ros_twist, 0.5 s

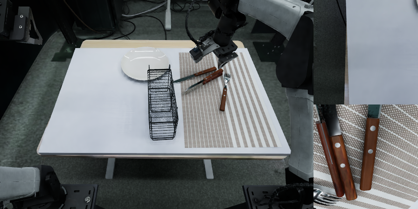R 468 -172 87, 15 1 -99, 87 48 13, 85. L 275 349 304, 47 -1 -88, -1 -100 0, 94. Camera -67 40 550, 57 0 -82, 0 -100 0

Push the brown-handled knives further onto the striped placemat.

right_twist: {linear: {x: 0.005, y: 0.003, z: -0.020}, angular: {x: 0.00, y: -0.01, z: 0.00}}
right_gripper: {position: 0.084}
left_twist: {linear: {x: 0.000, y: 0.000, z: 0.000}, angular: {x: 0.00, y: 0.00, z: 0.00}}
left_gripper: {position: 0.094}
